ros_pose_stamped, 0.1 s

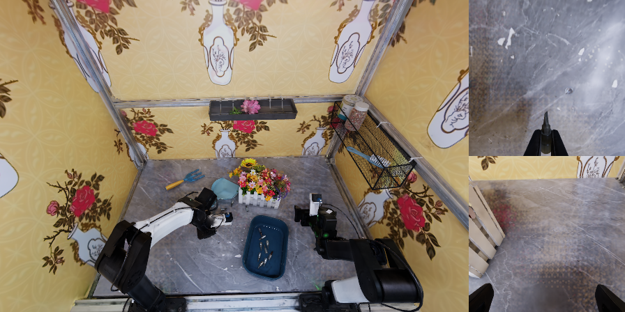R 350 -307 83, 90 1 -43, 0 -100 -3, 93. L 261 125 64, 6 -20 -98, -98 -21 -2, 9. Camera -104 13 892, 70 0 -71, -2 -100 -2
right_pose: {position: {x: 0.3500, y: -0.3066, z: 0.0835}, orientation: {x: -0.846, y: 0.011, z: -0.534, w: 0.013}}
right_gripper: {position: 0.0926}
left_pose: {position: {x: 0.2610, y: 0.1249, z: 0.0641}, orientation: {x: 0.772, y: -0.627, z: 0.086, w: 0.057}}
left_gripper: {position: 0.0093}

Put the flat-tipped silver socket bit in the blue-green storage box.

right_pose: {position: {x: 0.3501, y: -0.3065, z: 0.0837}, orientation: {x: -0.845, y: 0.011, z: -0.534, w: 0.013}}
left_pose: {position: {x: 0.2574, y: 0.0832, z: 0.0875}, orientation: {x: 0.759, y: -0.640, z: 0.100, w: 0.064}}
left_gripper: {position: 0.0000}
